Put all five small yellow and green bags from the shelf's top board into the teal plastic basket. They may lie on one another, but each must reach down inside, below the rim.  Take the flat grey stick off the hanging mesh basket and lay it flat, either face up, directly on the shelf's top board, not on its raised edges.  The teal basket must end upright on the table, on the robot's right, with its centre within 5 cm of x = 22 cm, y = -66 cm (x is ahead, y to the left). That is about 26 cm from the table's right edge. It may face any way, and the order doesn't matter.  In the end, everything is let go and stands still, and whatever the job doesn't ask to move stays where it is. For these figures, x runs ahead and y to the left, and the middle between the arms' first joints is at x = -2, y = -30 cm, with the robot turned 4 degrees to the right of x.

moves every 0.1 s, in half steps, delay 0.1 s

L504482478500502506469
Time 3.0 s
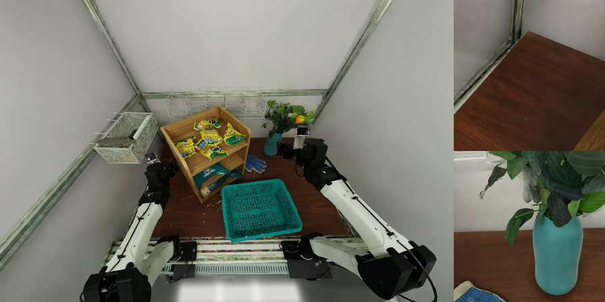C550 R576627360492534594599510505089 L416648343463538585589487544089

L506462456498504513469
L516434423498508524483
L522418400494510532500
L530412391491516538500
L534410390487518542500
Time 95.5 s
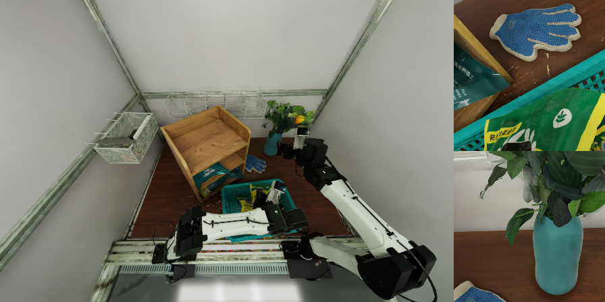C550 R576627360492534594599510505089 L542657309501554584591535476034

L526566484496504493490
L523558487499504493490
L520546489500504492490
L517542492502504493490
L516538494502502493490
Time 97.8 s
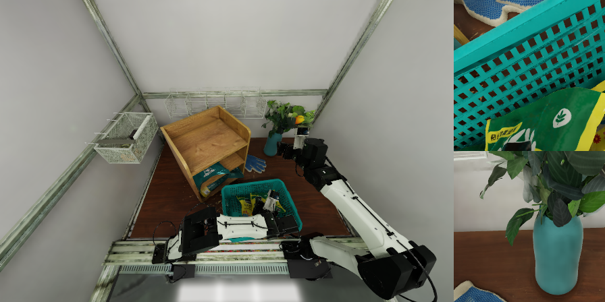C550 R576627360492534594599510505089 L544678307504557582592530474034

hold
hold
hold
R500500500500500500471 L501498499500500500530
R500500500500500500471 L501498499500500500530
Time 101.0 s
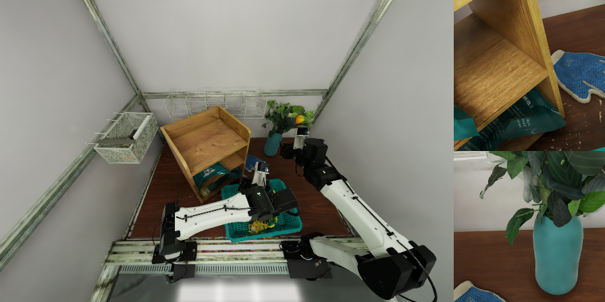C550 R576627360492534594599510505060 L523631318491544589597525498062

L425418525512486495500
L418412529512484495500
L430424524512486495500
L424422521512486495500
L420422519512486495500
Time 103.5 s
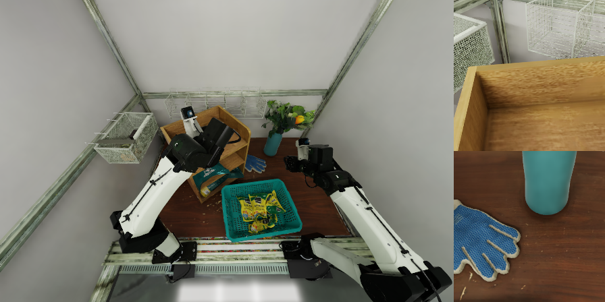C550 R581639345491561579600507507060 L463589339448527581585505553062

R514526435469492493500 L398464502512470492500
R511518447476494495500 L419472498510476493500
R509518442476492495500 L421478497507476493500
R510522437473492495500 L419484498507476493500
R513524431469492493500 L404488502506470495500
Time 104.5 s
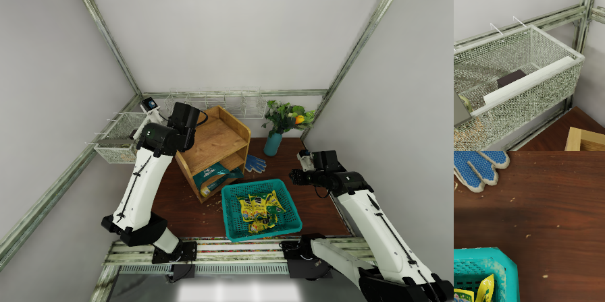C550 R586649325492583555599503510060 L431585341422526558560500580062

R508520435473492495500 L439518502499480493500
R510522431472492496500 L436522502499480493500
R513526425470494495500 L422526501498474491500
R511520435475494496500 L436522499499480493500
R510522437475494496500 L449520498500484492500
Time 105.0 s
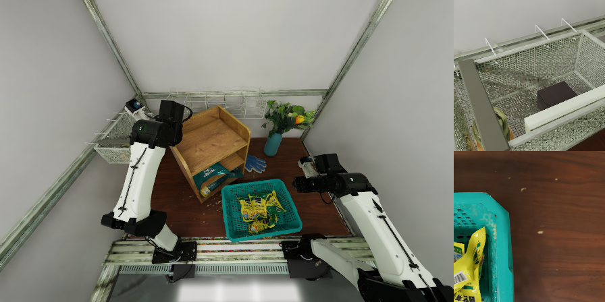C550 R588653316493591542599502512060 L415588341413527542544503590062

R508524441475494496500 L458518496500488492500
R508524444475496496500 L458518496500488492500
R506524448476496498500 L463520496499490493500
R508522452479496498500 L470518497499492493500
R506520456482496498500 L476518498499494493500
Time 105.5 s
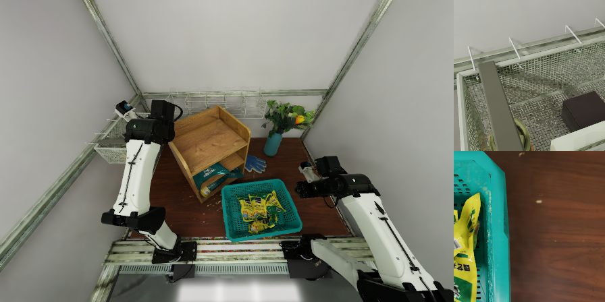C550 R590655309494594533599501513060 L407591340410529533535504594062

R504518458483496499500 L479514498500494494500
R504518461483496499500 L480514499500494494500
R503518462483496499500 L482514498500494494500
R501518463483496499500 L479514498500494494500
R501514466486496499500 L483510497500496494500
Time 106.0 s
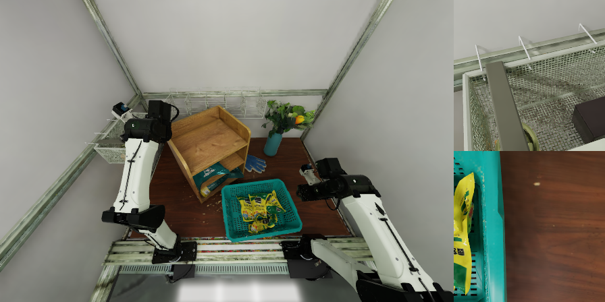C550 R591656306495596528599501514060 L403593340409530528531504595062

R500512470489498500500 L490508495503498494500
R500510473489498500500 L494506497
R500510476489498500500 L496506498
R500510476489498500500 L497504497503500494500
R500510476489498500500 L497504497503500494500
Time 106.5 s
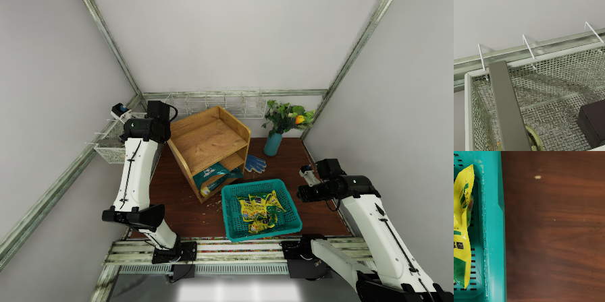C550 R591657305495596526599501514060 L402593340409531527530505595062

R501510477490498501500 L497502497503500494500
R501510477490500501500 L497502497
R499510479490498501500 L497502497
R498510477490498501500 L497502497
R498510477490498501500 L496500496504500496500
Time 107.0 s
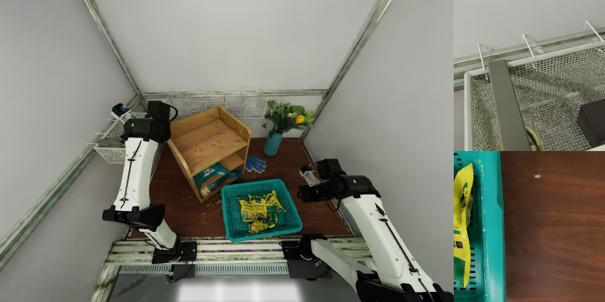C550 R591657305495596526599501514060 L402594340409531526529505595062

R498510477490498501500 L496500496504500496500
R498510477490498501500 L497502497503500494500
R498510477490498501500 L497502497503500494500
R498508480492498500500 L496500496504500496500
R499504487 L496500496504500496500
R499502493 L496500496
L496500496504500496500
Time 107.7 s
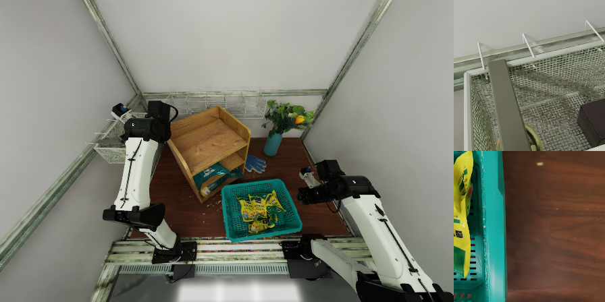C550 R591658302495597523599501515060 L402594340409531526529505595062

L496500496504500496500
L496500496504500496500
L497500497
L499498496
L500496494
L500494494
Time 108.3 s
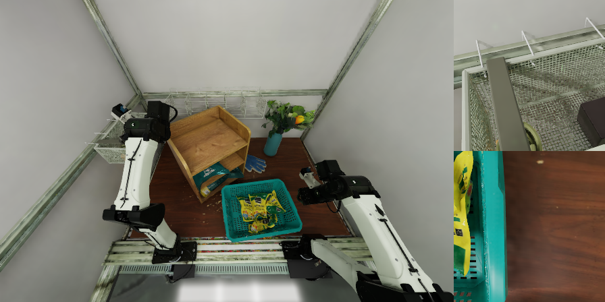C550 R591658302495597522599502515060 L402594340409532526529505595062

L500494494
L499494493
L499494493
R489520502497500500500 L485502495503496494487
R476540503494502500500 L470510495502492493487
R466562507493502498500 L458516496502490490492
R463568516494506497500 L456522503499490490500
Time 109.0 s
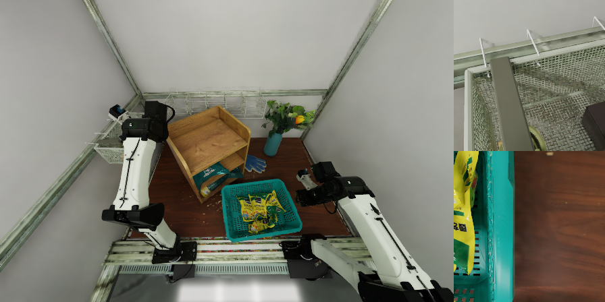C550 R589662300494598518598503517060 L398595340409534524527504596050

R472558523497510497500 L466524510500492492500
R483554529501512499500 L471524516500494492500
R492546529506512497500 L474518516502496493500
R495544527506508497500 L474514513502496493500
R496530525506506497500 L481506512502496496500
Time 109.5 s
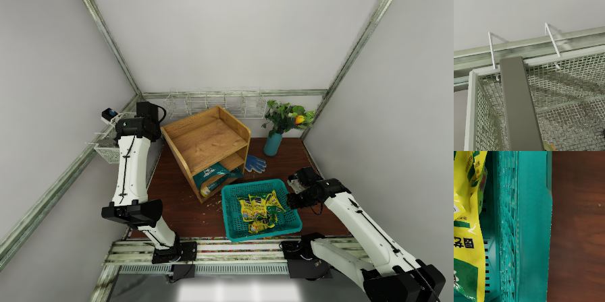C550 R584674300495599513599503516060 L391600339409538517521505598050

R498524527506506497500 L485504511
R499522523506504497500 L487506509500498497500
R499522520506504497500 L487508507
R501522516 L486508508499498496500
R501518516 L487508509
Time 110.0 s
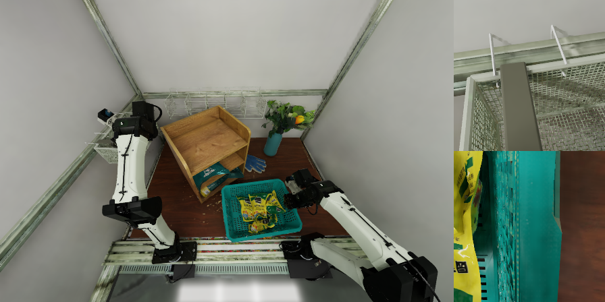C550 R583680302495599514599503515060 L388601340410540515518503598050

R501518516 L487508509
R501520516 L488508505497498497500
R501514516 L493506507
R501508513 L495506507
R501504513 L498506504
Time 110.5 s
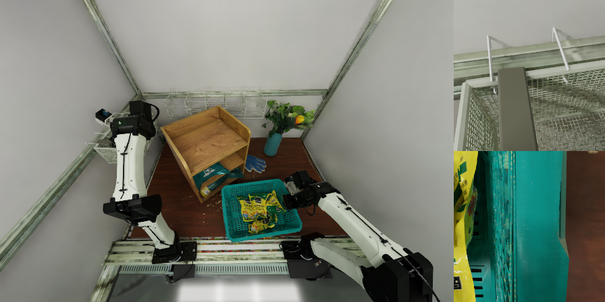C550 R583683303495599514599503514060 L385602341410541514517503599050

R501502510
R502502509
R504504507
R504502507
R504502507
R503502506
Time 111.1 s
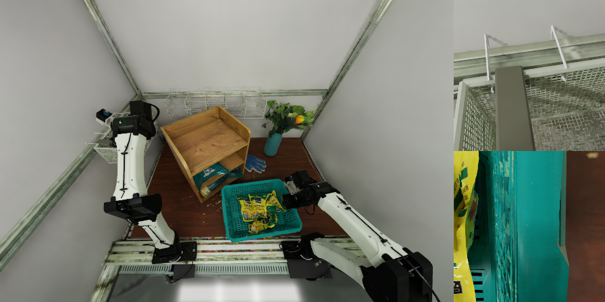C550 R583683304495599515599503514060 L385602341410541514517503599050

R503502506
R504502507
R503502506
R503502506
R503502506
R503502506
R504502507
R503502506
R503502506
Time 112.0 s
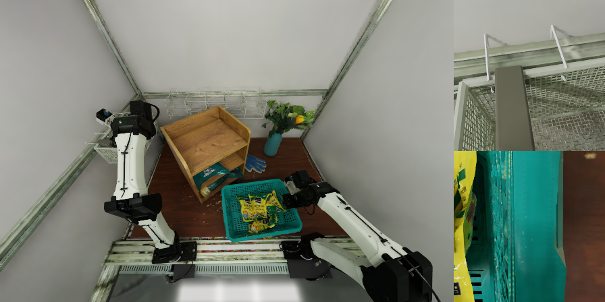C550 R583683304495599515599502514060 L385602341410542514517504599050

R501502504
R501502504
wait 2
R500502503499500499460 L500502500500500500460
R500502503499500499460 L500502500500500500460
R500500503500500500460 L500500500500500500469
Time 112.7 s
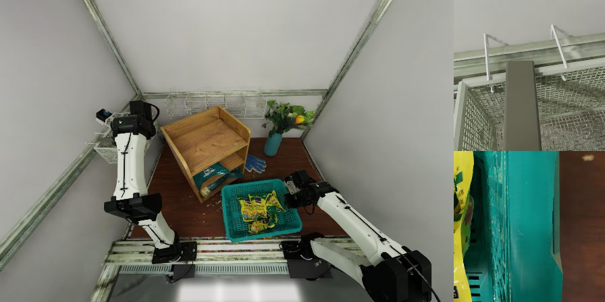C550 R583683304496599515599502514033 L385602341410542514517503599026

R503500503501500499477 L501500501500500500479
R503498503500500497478 L501500501500500500479
R503498503500500497478 L501500501500500500479
R514490512 L518478505503508506490
R525480521 L534456510502516511490
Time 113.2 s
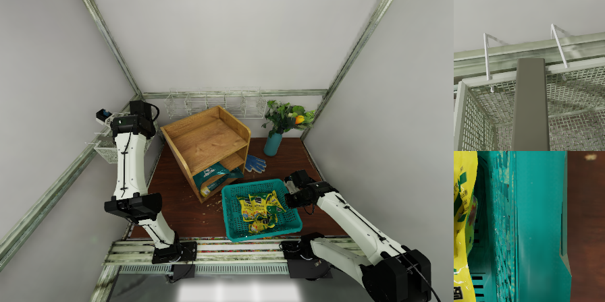C550 R583683304495599515599503513023 L385602341410542514517504599022

R537472531500496497490 L559446519504526513490
R549464539503492494490 L581438523507534513490
R556456546506492495490 L588432519509536513490
R562460546507490493490 L590436512512534510490
R566468545506488492490 L590446509511532509490
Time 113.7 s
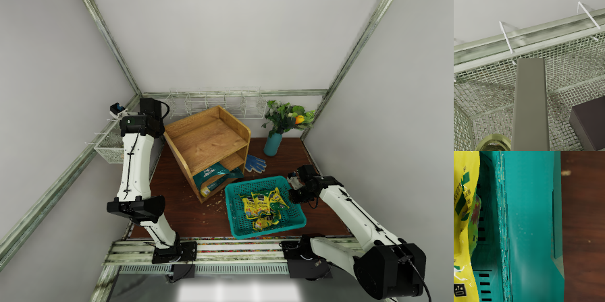C550 R588681309492599513599506514021 L397598347413540529534507594022

R570474547506488492490 L591458514510534507490
R576478550507486490490 L593466512508534506490
R577480551507486490490 L593466509510534505490
R580480551509486489490 L595464508511534503490
R583480554509486486490 L593466507513534502490
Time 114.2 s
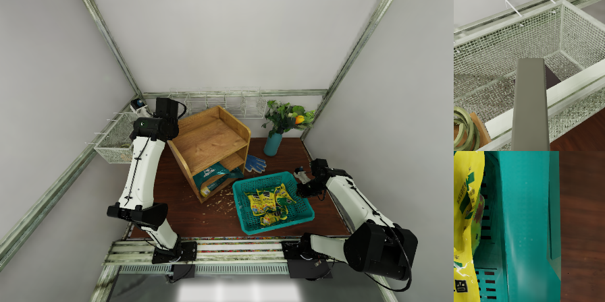C550 R599679315489599511598509517019 L415595352420538547554509584022

R586480554509486486490 L593468507511536500490
R588480557511484485490 L595470505511536500490
R572480545511488485490 L566468501511526500490
R572480545512488483490 L568470500513526499490
R577480548512488483490 L573472503513528499490
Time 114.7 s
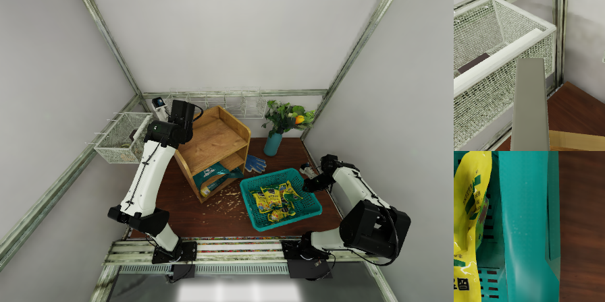C550 R609680321486598510597512521019 L432595355432537563570510571022

R590478559512488483490 L588474503513532499490
R579480553513488482490 L572472501511526498490
R581480553512488481490 L571478500513528496490
R587478556512488481490 L574484500512530495490
R598478562514488479490 L583490502510534493490
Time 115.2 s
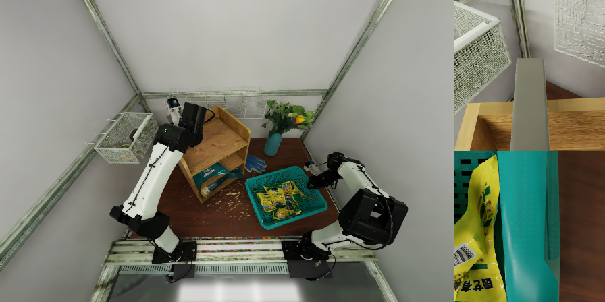C550 R618680326484598509596513525018 L446597357442537573580511558022

R606480565514490479490 L592494499510538490490
R612480565514490479490 L591500498510540488490
R606480565515490478490 L577500495510536488490
R607480562515490478490 L572506493511536485490
R607480562515488478490 L575526493505538485490
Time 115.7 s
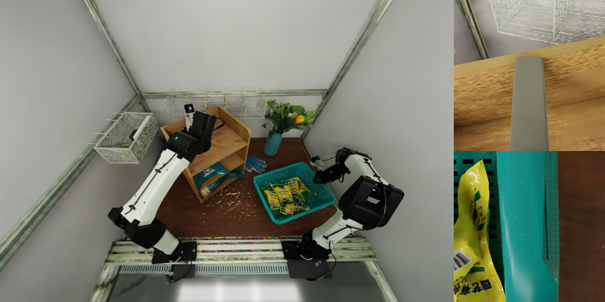C550 R629680333482598508595515528018 L459602358457540581590510542022

R609480565516488477490 L575534493503538483490
R593488553516490477490 L561532493506532483490
R574494538516492477490 L547522492508524482490
R560496532516492477490 L534510490509516483490
R558496533516490477490 L530498494511512485490
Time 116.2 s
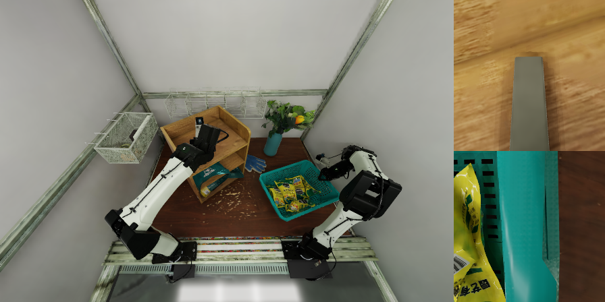C550 R638680338481598508594516529018 L469618358475549583597508524022

R560500532516490477490 L526494493512510486490
R560500532518490475490 L524502491509510489490
R558500533517490474490 L524504491506510489490
R554504532517490474490 L522502491503510492490
R551506529517488474490 L522504491502510493490
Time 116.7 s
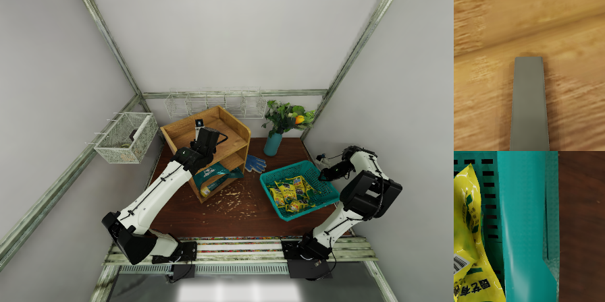C550 R638681337480598508594517529018 L470619358478547585597504523022

R549510526517488474490 L522504491500510494490
R546510526517488474490 L522504491500508494490
R543508526517488471490 L522504491500508494490
R541500527517488471490 L522504491500508494490
R543500529515488472490 L522504491500508494490
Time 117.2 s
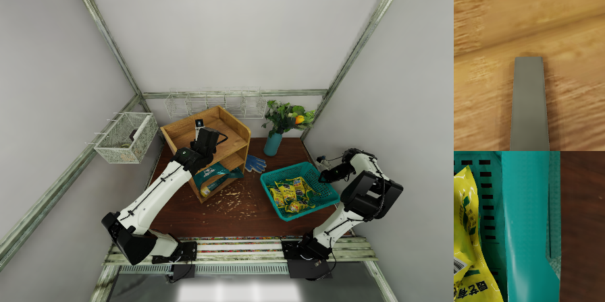C550 R639684336479597509594517528018 L470619358478547586597503523022

R544500530514488474490 L522504491500508494490
R544500530514488474490 L522504491500508494490
R544500530514488474490 L519504491500508497490
R544500530514488474490 L512504492500506497490
R544500530514488474490 L506504495
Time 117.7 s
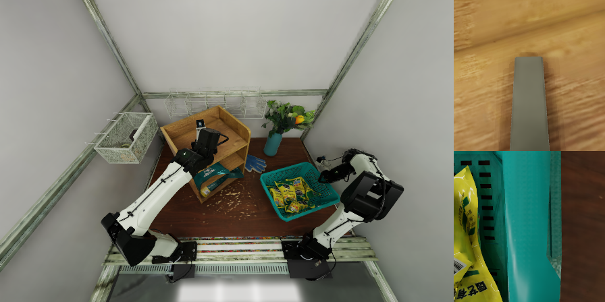C550 R639684336480597509595517528019 L472619357481546587598501521022

R544500530514488474490 L503504497
R544500530514488474490 L503504497
R544500530514488474490 L503504497
R544500530514488474490 L503504497
R544500530514488474490 L503504497
R544500530514488474490 L502504496
R544500530514488474490 L502504496
R544500530514488474490 L503504497
R544500530514488474490 L502504496
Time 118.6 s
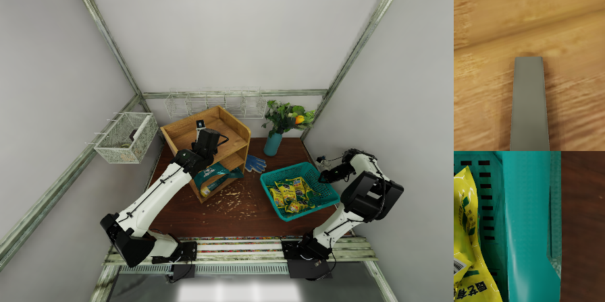C550 R639684336480597509595517528019 L473619357482546587598500520022

R544500530514488474490 L500504497
R544500530514488474490 L500504497
R544500530514488474490 L500504497
R544500530514488474490 L502504496
R544500530514488474490 L502504496
R544500530514488474490 L500504497
R544500530514488474490 L500504497
R544500530514488474490 L500504497
R544500530514488474490 L500504497
R544500530514488474490 L500504497
R522496515508492485540 L500504497497502503516
R500492500503498494540 L500504497497502503516
R496462498507500502533 L500498489500500503514
R485430492510504510500 L495490480
R487408495515504513500 L495484474504496504500
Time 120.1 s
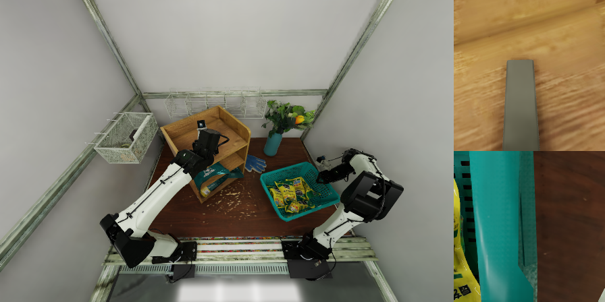C550 R640684337484598510595513529058 L475619356485546587598499517036

R489386502522504512500 L497472459504494504500
R489378500525504512500 L494460446507490505500
R485388495524502514500 L491450443508486503500
R480420494515500513500 L488440440508482500500
R479450492511498512500 L484430441509476498500
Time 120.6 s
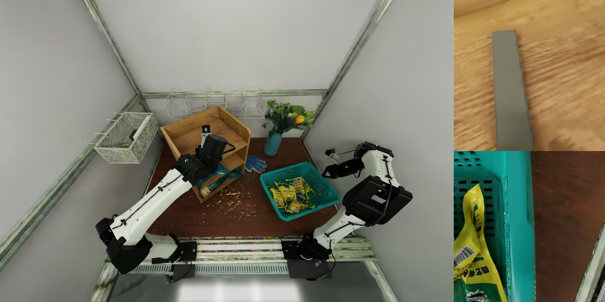C550 R642667338482596521595512527059 L480619347487549586599503513036

R479472492507496510500 L476432457510476496500
R482478495505498509500 L475442464509476498500
R486478497507498507500 L476460471504476502500
R486478497505498506500 L480464475506476503500
R487478498505498506500 L482464481507480502500
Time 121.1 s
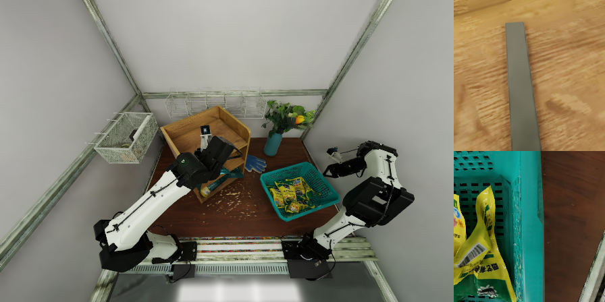C550 R640665338480595522595514528059 L481611337484551585598501518036

R489478497505498506500 L476466486510480502500
R489478497507498505500 L476464489510482502500
R489478500507498505500 L482462492511482500500
R489478500507498505500 L485462492513484502500
R490478498507498505500 L483464494513484502500
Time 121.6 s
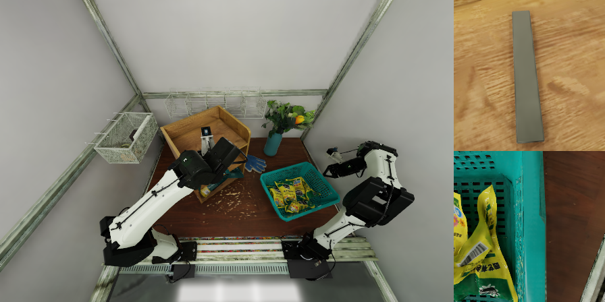C550 R640665337479595522595514528059 L482610332481553583598502521036

R490478498507498505500 L483464494513484502500
R489478500507498505500 L483464499514484501500
R489478500507498505500 L481466504514486501500
R489478500507498505500 L480470508513488502500
R490478498507498505500 L483468511514488501500
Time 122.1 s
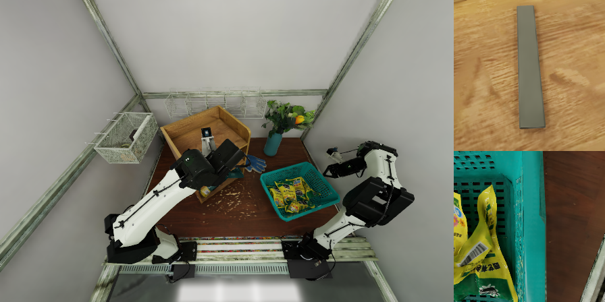C550 R640665337479595522595514528059 L482609329479554581597502523036

R490478498507498505500 L484466512515490502500
R492478500507498505500 L485468514517490501500
R493478498506498503500 L485468514515490502500
R493480498506500503500 L485468514517490501500
R494480500507500502500 L487468512517490501500
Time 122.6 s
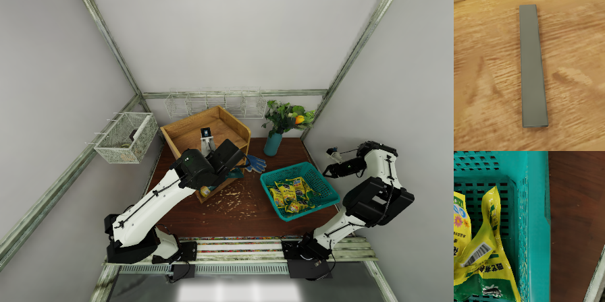C550 R640665337478595522595516528059 L482609329479554581597502523036

R494480500507500502500 L487468512517490501500
R494480500507500502500 L487468512514490501500
R494480500506500503500 L485468514514490501500
R496482501506500503500 L485468514514490501500
R496482501506500503500 L487470512516490499500
R496482501506500503500 L488470514516490499500
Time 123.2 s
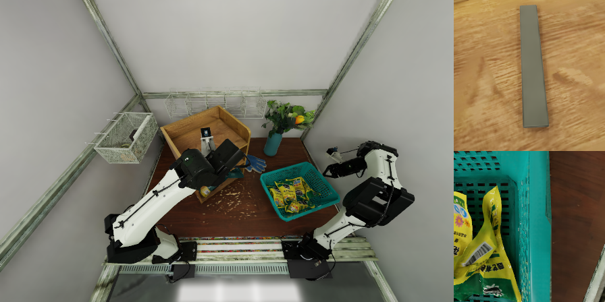C550 R639665337478595522595515528059 L482609329479554581597503523036

R496482501506500503500 L488470514516490499500
R496482501506500503500 L488470514516490499500
R497484500 L488470514516490499500
R497488500 L488470514516490499500
R499492499 L488470514514490501500
R499494499 L491476511513492499500
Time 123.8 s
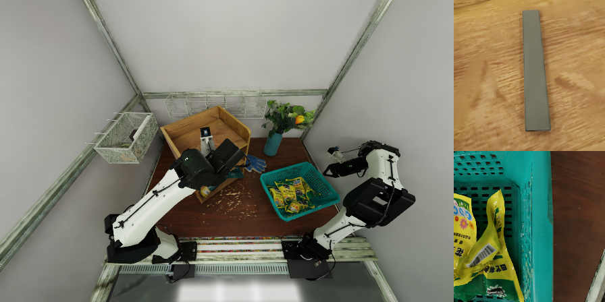C550 R639663337477594524595516528059 L481607330478552582597502525036

R499494499 L495484507508494500500
R500494500 L496492504
R500494500 L496494504
R500496500 L496496504
R500496500 L497496503
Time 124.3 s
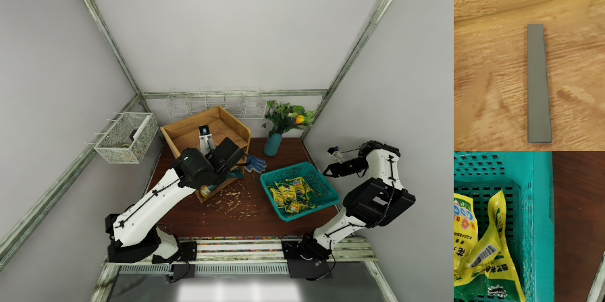C550 R639663337476594524595516528059 L481605330476550583596501527036

R500496500 L497496503
R500496500 L498496504
R500496500 L497496503
R500496500 L497496503
R500496500 L497496503
R500496500 L497496503
L497496503
L498496504
L497496503
L500496503
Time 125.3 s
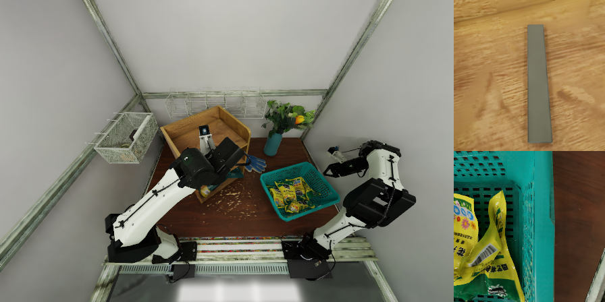C550 R639663337477594524594516529059 L481605330476550584596501527036

done
